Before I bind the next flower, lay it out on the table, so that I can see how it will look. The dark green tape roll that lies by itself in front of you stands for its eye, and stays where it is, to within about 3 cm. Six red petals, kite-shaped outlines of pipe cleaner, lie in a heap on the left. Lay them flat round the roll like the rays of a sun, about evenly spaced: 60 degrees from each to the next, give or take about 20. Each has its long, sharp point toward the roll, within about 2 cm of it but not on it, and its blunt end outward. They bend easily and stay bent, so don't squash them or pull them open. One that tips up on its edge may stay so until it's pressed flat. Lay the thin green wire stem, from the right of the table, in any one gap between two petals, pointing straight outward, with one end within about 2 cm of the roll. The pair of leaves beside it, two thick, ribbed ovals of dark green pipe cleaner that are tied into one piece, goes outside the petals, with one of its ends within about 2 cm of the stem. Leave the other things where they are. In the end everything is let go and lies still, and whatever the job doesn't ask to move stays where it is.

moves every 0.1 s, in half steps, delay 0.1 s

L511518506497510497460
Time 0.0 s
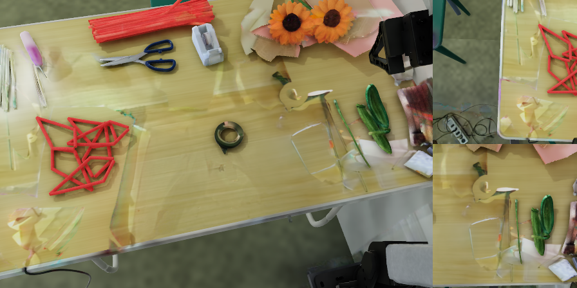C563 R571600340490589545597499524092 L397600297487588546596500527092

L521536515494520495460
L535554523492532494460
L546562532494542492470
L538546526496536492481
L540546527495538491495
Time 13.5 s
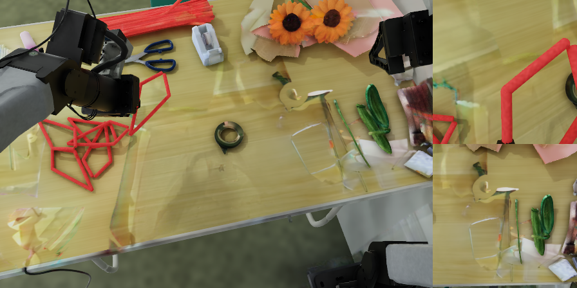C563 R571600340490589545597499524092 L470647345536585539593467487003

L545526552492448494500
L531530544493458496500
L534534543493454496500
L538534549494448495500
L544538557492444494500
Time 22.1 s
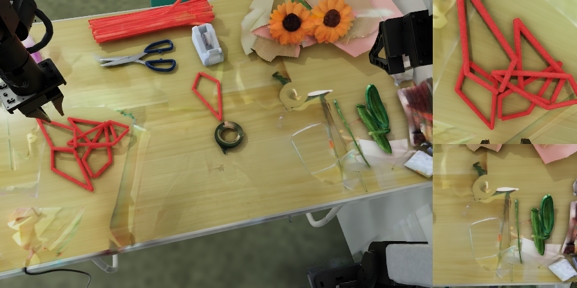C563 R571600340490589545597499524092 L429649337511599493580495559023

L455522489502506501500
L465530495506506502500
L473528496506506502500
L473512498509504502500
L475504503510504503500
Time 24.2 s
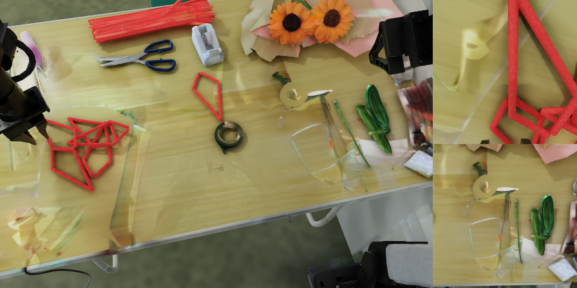C563 R571600340490589545597499524092 L419662333511599492582496557023

hold
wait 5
L502518501
L502532504
L503528500
L503530500
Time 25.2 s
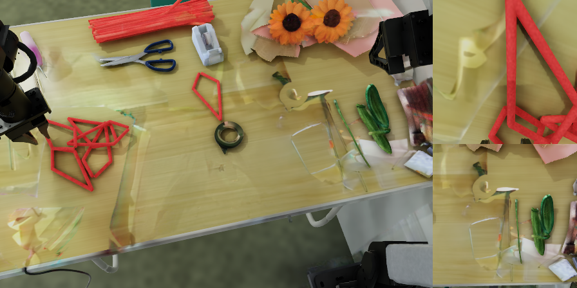C563 R571600340490589545597499524092 L419664334510599493582495556023

L504534501494500501500
L504538501493500499500
L504542498492500501500
L506546499490500500500
L506548499490500500500
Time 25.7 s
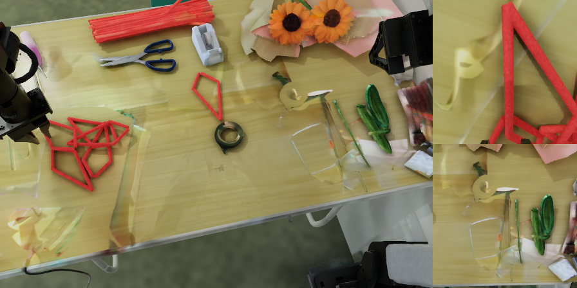C563 R571600340490589545597499524092 L418666335510599495583495556023

L507546501490500500500
L507544504493500499500
L507536504493500499500
L507530501493498499500
L507528498493498499500
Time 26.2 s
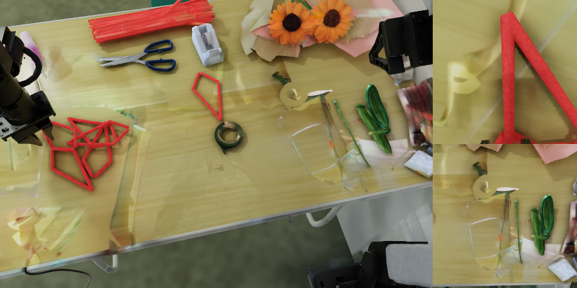C563 R571600340490589545597499524092 L418669336510599494583495556023

L508526499493500499500
L508526499493500499500
L507526498493498499500
L506520499
L503508503
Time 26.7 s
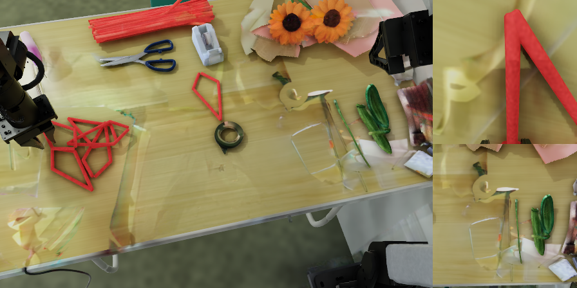C563 R571600340490589545597499524092 L418672335510599491582497557023

L503498505
L503496505
L502496504
hold
hold
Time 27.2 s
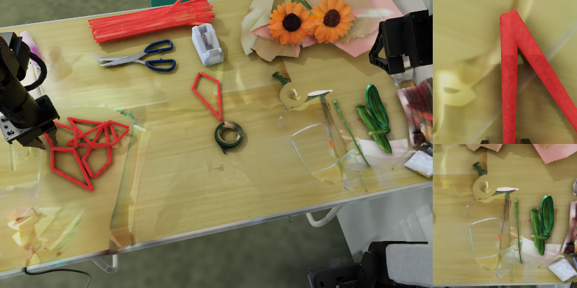C563 R571600340490589545597499524092 L419673335510599491582497557023

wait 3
L500500500500502500482
L500500500500502500482
L500500500500500500495
hold
hold
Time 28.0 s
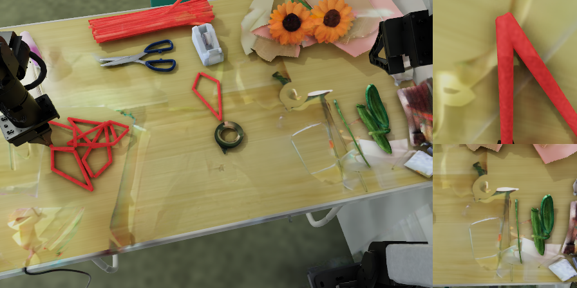C563 R571600340490589545597499524092 L419673336510599492582497557002

hold
L499488502503502500500
L498478506507500501500
L498464509512500502500
L498448512514500501500
L497428513519500502500
L496406517526500503500
L498414519524500502500
L498432512519500502500
L498456506512500502500
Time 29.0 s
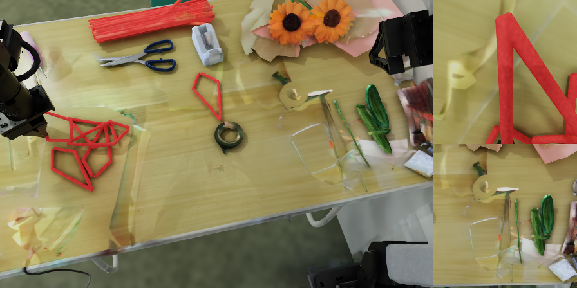C563 R571600340490589545597499524092 L419666338509600499582493557002

L499468502507500501500
L499468502507500501500
L499468504509500502500
L499468504509500502500
L499474502507500501500
L500488500
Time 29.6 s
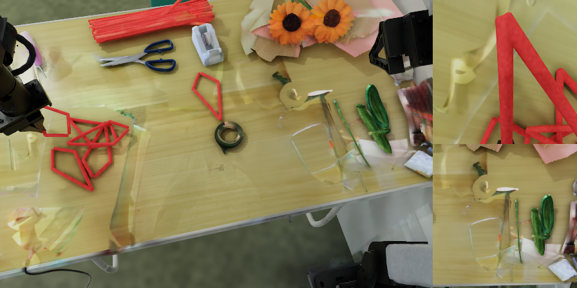C563 R571600340490589545597499524092 L418662339508600503582491557002

hold
L501508496
L501508496
L501508496
L501508496
L499508494
L501508496
L501508496
L501508496
L501506496
L500506497
hold
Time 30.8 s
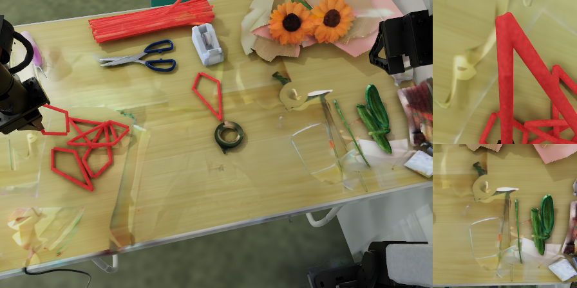C563 R571600340490589545597499524092 L418660338508600503582491557002

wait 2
L529494493500506500500
L558488486501510498500
L556484489504508498500
L560468492508506499500
L565458496513504497500
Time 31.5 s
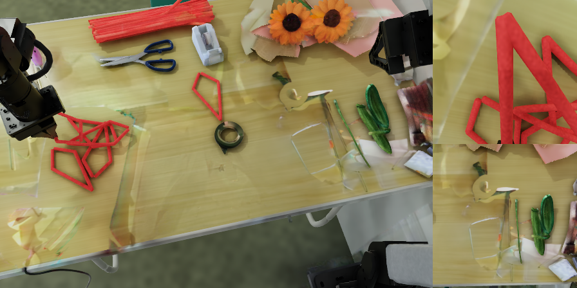C563 R571600340490589545597499524092 L426662335509600499585493552002

L573456493513504497500
L584458491513506497500
L587462491511506496500
L584464491511506496500
L583466490511506496500
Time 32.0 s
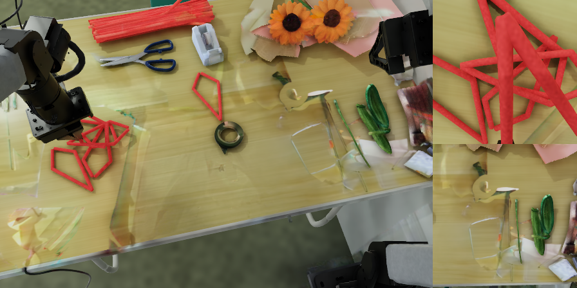C563 R571600340490589545597499524092 L442657331509600502589491545002

L584468489511506496500
L584466489511504496500
L584468489509504495500
L584470489511504493500
L586468490512506495500
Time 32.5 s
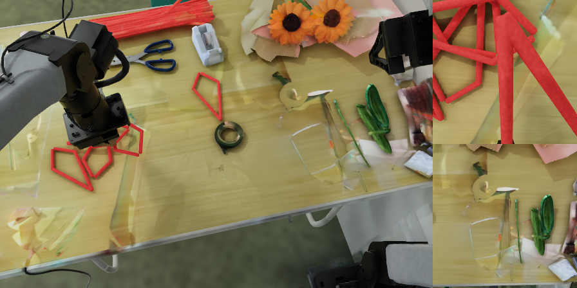C563 R571600340490589545597499524092 L459654327510599503592490537002

L587466491514506493500
L589466492514506493500
L589466495514506493500
L591466499515508491500
L593468503515508491500
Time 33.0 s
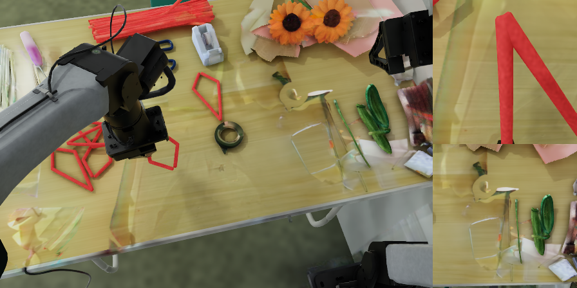C563 R571600340490589545597499524092 L477653321512599504595488528002

L591476502514508493500
L593488503514508493500
L592502501511508496500
L591510499508508496500
L591510499508508496500
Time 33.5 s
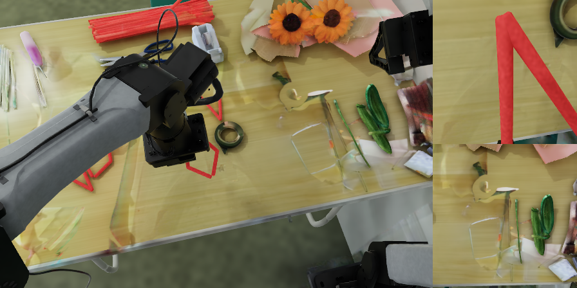C563 R571600340490589545597499524092 L495650317516598508597483518002

L591508502508508496500
L592506501510506498500
L591516499510508498500
L588522497507508498500
L574524501507506498500
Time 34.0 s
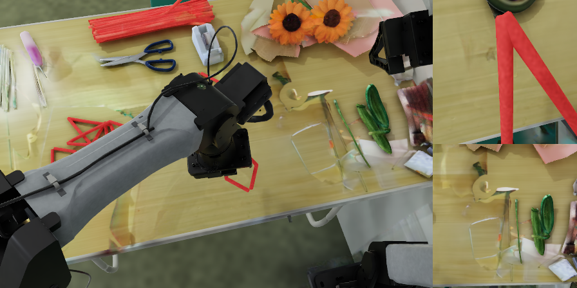C563 R571600340490589545597499524092 L512653313518598509598481508002

L552542503502502504500
L533556507496498507500
L520546511496496507500
L508548509495496509500
L505542509496496507500
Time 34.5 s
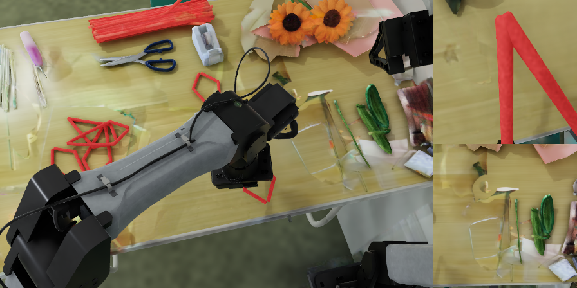C563 R571600340490589545597499524092 L520662311515599506599485505002

L505540509498496506500
L504540508498498506500
L504530508499498504500
L502526510499498504500
L502524510499498504500
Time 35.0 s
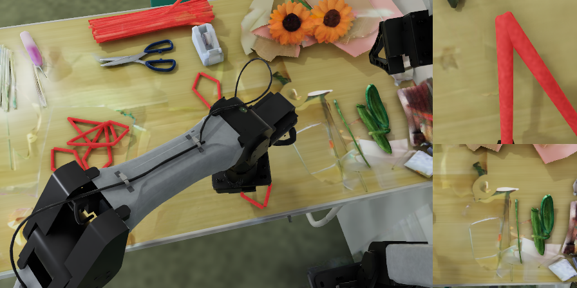C563 R571600340490589545597499524092 L519668311511599503599489506002

L503526513
L503524513499498504500
L501524514
L503524515502498504500
L501520514
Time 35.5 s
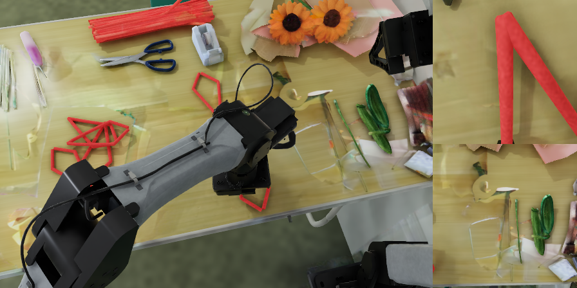C563 R571600340490589545597499524092 L519672310509600501599491506002

L503514513
L503508513
L503510513
L503508513
L503508513
L502508510
